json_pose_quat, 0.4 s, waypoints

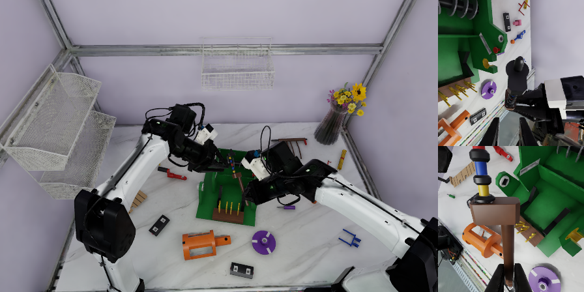R 257 -37 194, 20 57 -80, 48 -77 -43, 9. L 323 36 254, -5 -80 -60, -13 -59 79, 22. Camera -116 60 878, 64 -2 -77, -2 -100 0
{"right": {"position": [0.257, -0.037, 0.194], "rotation": [0.268, -0.925, -0.211, -0.168], "gripper": 0.009}, "left": {"position": [0.323, 0.036, 0.254], "rotation": [0.445, 0.893, -0.069, 0.004], "gripper": 0.022}}

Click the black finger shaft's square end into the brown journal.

{"right": {"position": [0.254, -0.039, 0.191], "rotation": [0.267, -0.926, -0.213, -0.160], "gripper": 0.000}, "left": {"position": [0.328, 0.043, 0.259], "rotation": [0.437, 0.896, -0.074, 0.032]}}
